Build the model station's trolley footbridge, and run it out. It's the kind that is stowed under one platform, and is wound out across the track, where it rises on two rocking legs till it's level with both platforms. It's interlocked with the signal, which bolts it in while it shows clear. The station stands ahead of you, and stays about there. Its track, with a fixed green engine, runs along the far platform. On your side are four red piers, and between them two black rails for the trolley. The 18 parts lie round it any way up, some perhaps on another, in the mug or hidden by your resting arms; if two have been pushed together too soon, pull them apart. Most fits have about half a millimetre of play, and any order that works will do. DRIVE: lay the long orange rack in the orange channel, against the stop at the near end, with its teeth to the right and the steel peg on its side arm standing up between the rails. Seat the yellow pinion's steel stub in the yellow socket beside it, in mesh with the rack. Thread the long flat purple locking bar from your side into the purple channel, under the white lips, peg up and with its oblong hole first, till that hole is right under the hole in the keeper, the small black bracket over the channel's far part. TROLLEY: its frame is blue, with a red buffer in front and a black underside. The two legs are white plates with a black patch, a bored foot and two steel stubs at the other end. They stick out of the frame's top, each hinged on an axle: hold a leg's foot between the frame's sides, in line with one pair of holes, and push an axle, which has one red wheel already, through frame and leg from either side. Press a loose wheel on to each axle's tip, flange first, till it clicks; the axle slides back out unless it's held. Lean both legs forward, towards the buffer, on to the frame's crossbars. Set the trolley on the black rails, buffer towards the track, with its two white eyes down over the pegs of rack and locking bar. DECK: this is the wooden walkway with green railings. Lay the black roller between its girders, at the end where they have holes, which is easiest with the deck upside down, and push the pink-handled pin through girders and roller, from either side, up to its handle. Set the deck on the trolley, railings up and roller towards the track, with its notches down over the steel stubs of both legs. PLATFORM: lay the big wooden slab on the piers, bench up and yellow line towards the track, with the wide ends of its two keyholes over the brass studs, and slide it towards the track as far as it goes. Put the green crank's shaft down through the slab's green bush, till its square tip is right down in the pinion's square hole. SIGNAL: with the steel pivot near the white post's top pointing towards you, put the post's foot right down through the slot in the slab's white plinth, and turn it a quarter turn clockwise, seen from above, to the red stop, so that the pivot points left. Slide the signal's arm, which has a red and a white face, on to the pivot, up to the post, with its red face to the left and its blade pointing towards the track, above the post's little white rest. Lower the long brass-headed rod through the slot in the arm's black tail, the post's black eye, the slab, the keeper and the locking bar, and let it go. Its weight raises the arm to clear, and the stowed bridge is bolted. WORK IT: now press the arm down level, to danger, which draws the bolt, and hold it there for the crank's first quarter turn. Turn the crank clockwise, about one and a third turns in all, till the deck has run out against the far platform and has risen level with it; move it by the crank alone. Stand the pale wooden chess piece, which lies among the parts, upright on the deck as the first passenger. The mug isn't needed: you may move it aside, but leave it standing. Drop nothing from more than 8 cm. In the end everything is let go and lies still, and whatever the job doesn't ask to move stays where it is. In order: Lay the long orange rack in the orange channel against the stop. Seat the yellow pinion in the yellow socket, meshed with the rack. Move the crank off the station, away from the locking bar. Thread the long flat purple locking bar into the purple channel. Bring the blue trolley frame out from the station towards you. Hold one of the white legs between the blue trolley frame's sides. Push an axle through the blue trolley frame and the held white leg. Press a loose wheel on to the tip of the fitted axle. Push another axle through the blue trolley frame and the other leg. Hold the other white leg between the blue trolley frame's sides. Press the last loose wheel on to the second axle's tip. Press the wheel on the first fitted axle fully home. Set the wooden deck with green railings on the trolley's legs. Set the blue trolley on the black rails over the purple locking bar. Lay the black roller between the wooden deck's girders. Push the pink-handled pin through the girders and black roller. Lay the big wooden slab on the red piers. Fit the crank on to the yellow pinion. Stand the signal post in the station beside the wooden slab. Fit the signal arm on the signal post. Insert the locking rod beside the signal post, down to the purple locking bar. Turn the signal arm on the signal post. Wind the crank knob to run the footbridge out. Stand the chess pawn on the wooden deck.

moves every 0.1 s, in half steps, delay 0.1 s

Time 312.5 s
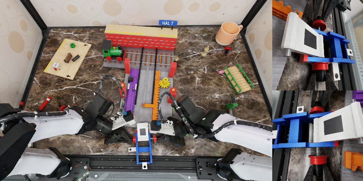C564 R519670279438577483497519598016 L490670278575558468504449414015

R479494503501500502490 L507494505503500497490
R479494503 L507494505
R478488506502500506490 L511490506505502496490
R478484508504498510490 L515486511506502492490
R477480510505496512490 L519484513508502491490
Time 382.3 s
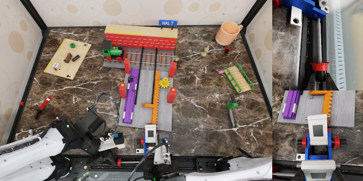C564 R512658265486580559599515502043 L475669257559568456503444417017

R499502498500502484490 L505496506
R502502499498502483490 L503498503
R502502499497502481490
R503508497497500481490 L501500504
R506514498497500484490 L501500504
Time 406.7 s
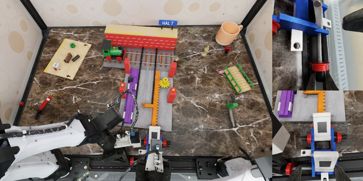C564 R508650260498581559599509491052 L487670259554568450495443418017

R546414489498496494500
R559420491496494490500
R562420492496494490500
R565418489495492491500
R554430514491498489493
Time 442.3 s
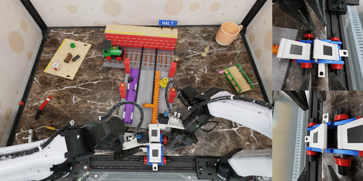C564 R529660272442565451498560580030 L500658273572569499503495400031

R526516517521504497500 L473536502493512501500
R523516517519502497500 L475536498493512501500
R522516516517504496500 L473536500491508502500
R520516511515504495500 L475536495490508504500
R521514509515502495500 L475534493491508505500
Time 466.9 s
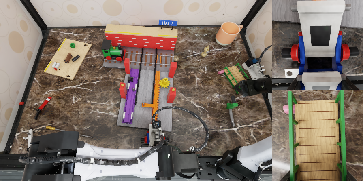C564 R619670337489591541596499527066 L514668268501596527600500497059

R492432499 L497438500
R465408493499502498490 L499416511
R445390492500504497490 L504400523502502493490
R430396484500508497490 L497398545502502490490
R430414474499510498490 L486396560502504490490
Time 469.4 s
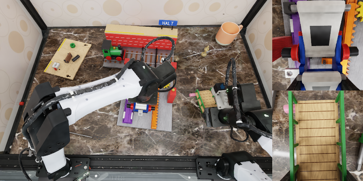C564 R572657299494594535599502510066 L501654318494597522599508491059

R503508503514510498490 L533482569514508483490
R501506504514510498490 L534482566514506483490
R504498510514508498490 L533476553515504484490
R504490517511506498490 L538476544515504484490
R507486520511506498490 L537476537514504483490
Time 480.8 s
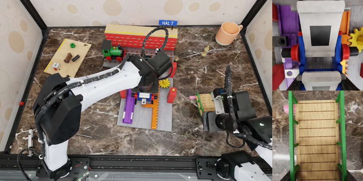C564 R571660297496593537600502506066 L506659331503596528599500489059

R504484517511502498490
R506484519511502498490
R506486519511502498490
R506486519511502498490
R504486517511502498490
R504486517511502498490
R504486517511502498490
R506486519511502498490
R504488517509502498490
R504488517509502498490
R506486519511502498490
R506484519511502498490
R506484519511502498490
R504486517511502498490 L501506502
R504484517511502498490 L501512502
R506486519511502498490 L501514502
R506486519511502498490 L501520502
R506486519511502498490 L500526500
R504486517511502498490 L496526498
R504486517511502498490 L495530497
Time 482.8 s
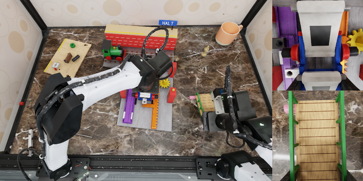C564 R571660297496593537600502506066 L507659332504596528599499488059

R504486517511502498490 L495536497
R506486519511502498490 L495538497
R506488519509502498490 L500500500500500500490
R504488517509502498490
R504486517511502498490
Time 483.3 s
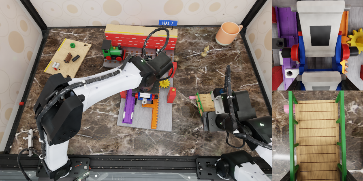C564 R571660297496593537600502506066 L507659332503596529599500488059

R504484517511502498490
R506484519511502498490
R506486519511502498490
R506486519511502498490 L493502498
R504486517511502498490 L489500494497500500490
R504486517511502498490 L488502492
R506486519511502498490 L489502491
R506486519511502498490 L488502492
R504486517511502498490 L489502491
R504486517511502498490 L491504492
R504486517511502498490 L492506494
R507488518509502498490 L492510494
R506488516509502498490 L492508494
R504486517511502498490 L492508494
R503484519511500498490 L492508494
R504486517511502498490 L492508494
R504486517511502498490 L492508494
R506486519511502498490 L492508494
R504486517511502498490 L492508494
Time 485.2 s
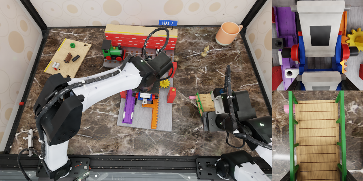C564 R571660297496593537600502506066 L507659332504595529599499487059

R504488517509502498490 L493508495
R506486519511502498490 L493510495
R506486519511502498490 L493510495494498502490
R506484519511502498490 L493508495494498502490
R504486517511502498490 L493510495494498502490
R504486517511502498490 L493508495
R506486519511502498490 L493508495
R504488517510502496490 L493508495
R504486517511502498490 L493508495
R506486519511502498490 L493508495
R506486519511502498490 L493508495
R506488516510502499490 L493508495
R504486517511502498490 L493508495
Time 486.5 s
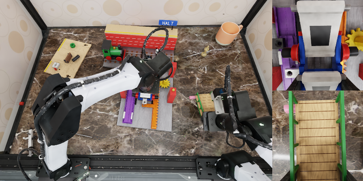C564 R571660297496593537600502506066 L507659332505595529599498487059

R504486517511502498490 L493508495
R504486517510502499490 L495508497
R507488518510502499490 L497508497
R504488517510502499490 L496508495
R503486519511500498490 L496508495
R502486517511500498490 L496508495
R503486519511500498490 L496508495
R504486517511502498490 L497504497
R504486517510502499490 L497502497
R504486517511502498490 L497492497
R504486517510502499490 L497484500
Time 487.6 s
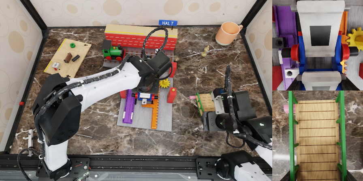C564 R571660297496593537600502506066 L506660330503597526599500488059

R504486517511502498490 L501474504503498500490
R504486517510502499490 L505464512507498499490
R504486517511502498490 L505470515509498498490
R504486517510502499490 L505480515509500498490
R504486517511502498490 L505488515509500498490
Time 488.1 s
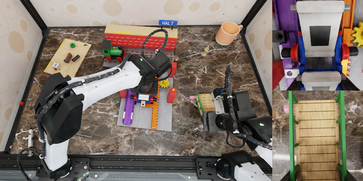C564 R571660297496593537600502506066 L505660329502597523599500488059

R504486517510502499490 L505490515509500498490
R504486517511502498490 L505490515510500499490
R504486517510502499490 L505490515510500499490
R504486517511502498490 L505490515510500499490
R504486517510502499490 L505488515510500499490
R504486517511502498490 L505488515510500499490
R504486517510502499490 L505488515510500499490
R504486517511502498490 L505488515510500499490
R504486517510502499490 L505488515510500499490
R504486517511502498490 L505488515510500499490
R504486517510502499490 L505488515510500499490
R504486517511502498490 L503488513509500498490
R504486517510502499490 L504490510509500498490
R504486517511502498490 L504490507506500498490
R504486517510502499490 L502492506
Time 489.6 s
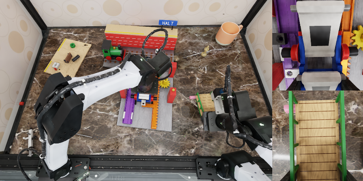C564 R571660297496593537600502506066 L506660330502597525599500489059

R504486517511502498490 L503492503
R504486517511502498490 L503492503
R504486517511502498490 L503492503
R504488517509502498490 L503492503
R504488517509502498490 L503492503
R504486517511502498490 L503492503
R506484519511502498490 L501492502
R506484519511502498490 L501492502
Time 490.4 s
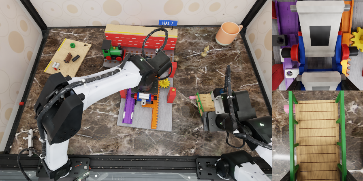C564 R571660297496593537600502506066 L506660331503597526599500489059

R504486517511502498490 L503494500
R504484517511502498490 L500494500
R504486517511502498490 L502494499
R504486517510502499490 L501500502
R504486517510502499490 L501504502504502499490
R504486517510502499490 L500506503
R504486517511502498490 L500508503
R504486517511500498490 L500508503
R503488516509500498490 L500506503
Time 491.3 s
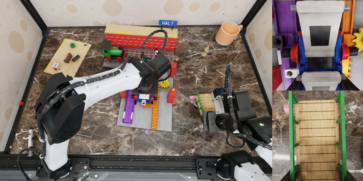C564 R571660297496593537600502506066 L506662331503596527599500489059

R505488515509502498490 L500508500
R503488513509500498490 L498512501
R505488515509500498490 L500512500
R505490515509502498490 L500514500
R505490515509500498490 L500516500
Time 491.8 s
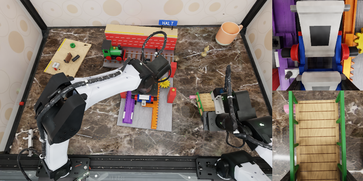C564 R571660297496593537600502506066 L506664331504596528599499489059

R503488513509500498490 L500518500
R503490513509500498490 L500514500
R503490513509500498490 L500512500
R503490513509502498490 L500510500
R505490512506502498490 L500510500
R506490513506502498490 L500510500
R506490513509502498490 L500510500
R505488515509502498490 L500510500
R503488513509500498490 L500510500
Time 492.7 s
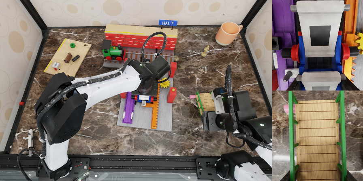C564 R571660298496592538600502506066 L506665331504596528599499489059

R503490513506500498490 L500510500
R505488515509502498490 L500510500
R503488513509502498490 L499508498
R505488515509502498490 L499508498
R506488513509502498490 L499508496
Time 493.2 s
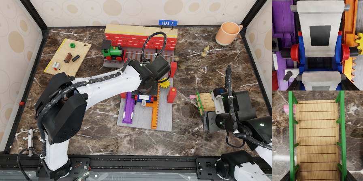C564 R571660298496592538600502506066 L506665332504596529599499488059

R506490513509502498490 L499508496
R505488515509502498490 L499508498
R503490513506500498490 L499508496
R503490513507500499490 L499508496
R505488515509502498490 L500508497
R503488513509500498490 L497508497
R503488513509500498490 L499508496
R505488515509502498490 L499508498
R503490513509502498490 L499508496
R503490513509502498490 L499508496
R506490513509502498490 L500508497
R506490513506502498490 L499508496
R506490513506502498490 L499506493
R503490513507500499490 L498504489
R503488513509500498490 L498504486
R503488513509500498490 L496504483
R503488513509500498490 L494504484
R503488513509500498490 L494504484
R503490513509500498490 L494502490
R503490513507500499490 L495502494
R505490512506502498490 L496502495496498501514
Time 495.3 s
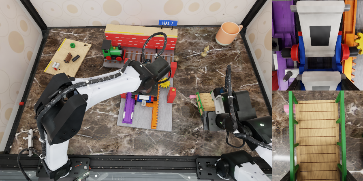C564 R571660298496592538600502506066 L506665332504595530599500488059

R503490513506500498490 L495502494496500501513
R503490513509500498490 L496502493496500501512
R503488513509500498490 L498502491
R503488513509500498490 L496502490493500501500
R503490513507500499490 L495502488493500501500
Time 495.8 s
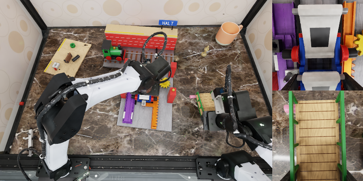C564 R571660298496592538600502506066 L506664332504595531599500488071

R505490512509502498490 L495494485493500501500
R503490513509500498490 L497484481493500501500
R503490513507500499490 L494464478493500501500
R505490512506502498490 L493442474493500501500
R503490513507500499490 L495420476
R503488513509500498490 L496404477
R503488513509500498490 L481406487493502498493
R503490513509500498490 L463416497490506501492
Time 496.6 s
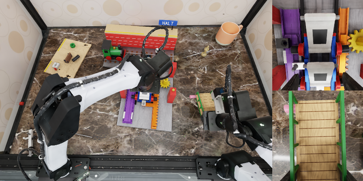C564 R571660298496592538600502506066 L506654332504595531599500488069

R503490513507500499490 L437440510487510503488
R503490513507500499490 L421456521485516505492
R503490513506500498490 L414464527484518503500
R503490513509500498490 L419466523484522500492
R503488513509500498490 L427464516485526497492
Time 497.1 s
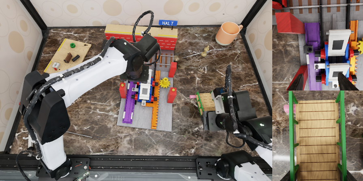C564 R571660298496592538600502506066 L492648341501596527599504484054

R503488513509500498490 L429460516486528493500
R503490513507500499490 L454464502489524494500
R503490513507500499490 L454462502491524492492
R503490513509500498490 L449462502492526491492
R503490513509500498490 L437458507491526489500
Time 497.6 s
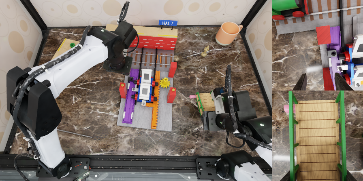C564 R571660298496592538600502506066 L480646347503597523596504473042

R503490513507500499490 L450462504494520490500
R503490513506500498490 L450466504494522490493
R503490513507500499490 L451468505494524490493
R503488513509500498490 L444468509494526487495
R503488513509500498490 L437474523497524487500
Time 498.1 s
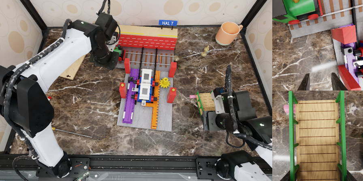C564 R571660298496592538600502506066 L465644353505598521594502465035

R503488513509500498490 L440486531498526486500
R503490513507500499490 L452496533498528486500
R503490513507500499490 L458510537498528486500
R503490513507500499490 L459524541497528487500
R503488513509500498490 L459532544497526487500
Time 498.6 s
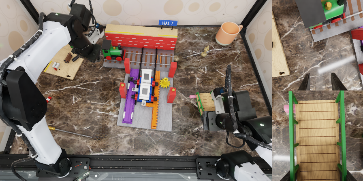C564 R571660298496592538600502506066 L450644362509597522590501456034

R503488513509500498490 L478518530497522487500
R503490513507500499490 L475516529501520486500
R503490513507500499490 L470514529503522485500
R502490511507500499490 L459520538504522483500
R503488513509500498490 L470516529501516486500
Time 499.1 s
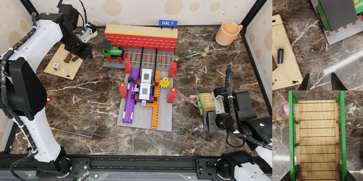C564 R571660298496592538600502506066 L439649369513597522586501448034

R503490513509500498490 L467520526501518486500
R502490511507500499490 L468518525503520485500
R503490513507500499490 L458520531505522485500
R503490513506500498490 L469518522503516485500
R502490511507500499490 L468518518504516486500
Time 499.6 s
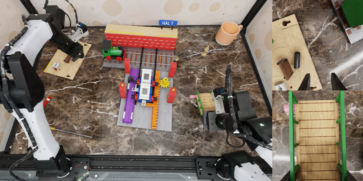C564 R571660298496592538600502506066 L426654375514596524582502443034

R503488513509500498490 L476514515505516485500
R503488513509500498490 L478512517505516485500
R502490511507500499490 L480512517505516485500
R503490513507500499490 L483510514503514485500
R503490513507500499490 L497506508503512485500
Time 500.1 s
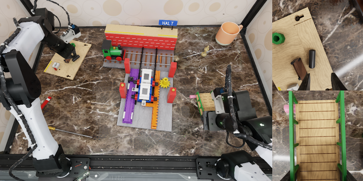C564 R571660298496592538600502506066 L417658379516595526579503438034

R502490511507500499490 L504504505501510483500
R502490511509500498490 L508504501501510483500
R503490513509500498490 L506506500500508484500
R503490513506500498490 L503508503500508484500
R505490512506502498490 L501508504500506484500
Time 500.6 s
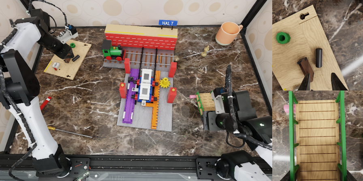C564 R571660298496592538600502506066 L414659380517595526577504436034

R503490513507500499490 L501506504500506484500
R503488513509500498490 L508502501500506484500
R503488513509500498490 L513500499500506484500
R503488513509500498490 L519500497500506484500
R503490513509500498490 L520498499500504484500
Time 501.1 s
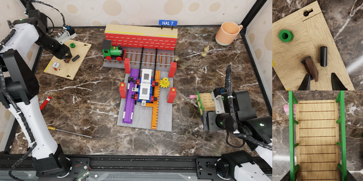C564 R571660298496592538600502506066 L412660380517595527576505435034

R503490513507500499490 L520500499500504484500
R503490513507500499490 L520500496498504483500
R503490513507500499490 L520500496498504483500
R502490511509500498490 L520500496497504484500
R502490511509500498490 L519500494497504484500
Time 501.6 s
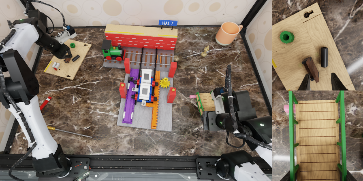C564 R571660298496592538600502506066 L412660381518594528576505435034

R503490513507500499490 L519500494497502484500
R505490512506502498490 L519500494497502484500
R503490513506500498490 L519500494497502484500
R503488513509500498490 L519500494497502484500
R503488513509502498490 L519500494497502484500
R503488513509500498490 L516502494497502484500
R505490512507502499490 L513502494498502489500
R505490512507502499490 L510500496498502491500
R503490513507500499490 L507500496
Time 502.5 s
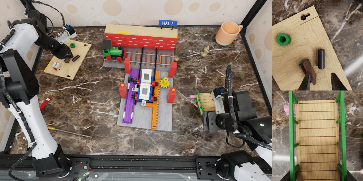C564 R571660298496592538600502506066 L413660380523594527575501434034

R502490511507500499490 L507500496
R502490511507500499490 L506500498
R502490511507500499490 L506500498
R502490511507500499490 L504500499
R502490511507500499490 L504500499
R502490511506500498490 L504500499
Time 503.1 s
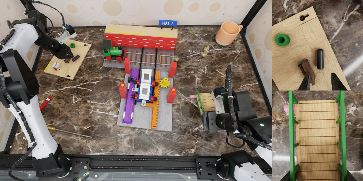C564 R571660298496592538600502506066 L414660380524593527575500434034

R502492511506500498490 L503500497
R502490511506500498490 L503500497
R505490512507500499490 L506504500497500503500
R505490512507500499490 L510508502497500508500
R502490511507500499490 L514516507494498518500
R502490511506500498490 L515524511492496528500
R502490511506500498490 L522530516490496535495
R502490511506500498490 L523532517492494536495
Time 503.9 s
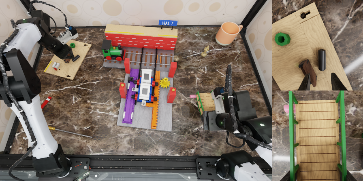C564 R571659298496592538600502505066 L415662382514596524575506434032

R504490510507500499490 L511524509494494529500
R505490512507500499490 L498520507496492520500
R504490510507500499490 L491516508499492514500
R501492510506500498490 L495516510499494511500
R501492510506500498490 L498518510501496510500
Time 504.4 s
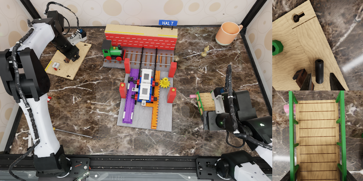C564 R571659298496592538600502505066 L417667383503598521575512435030

R504492510506500498490 L498516510501496507500
R504490510506500498490 L501516510501498507500
R504490510506500498490 L502516509
R504492510506500498490 L504516507
R504490510506500498490 L505512506
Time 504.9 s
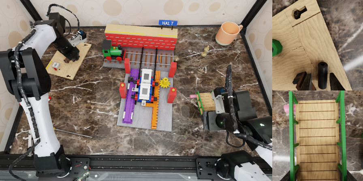C564 R571659298496592538600502505066 L416669384500598521575513436030

R504490510506500498490 L505508506
R504490510506500498490 L504508505
R504490510506502498490 L504508505
R504490510506502498490 L504508505
R504492510506500498490 L504508505
R502492511507500499490 L504508505
R501492510 L503506503
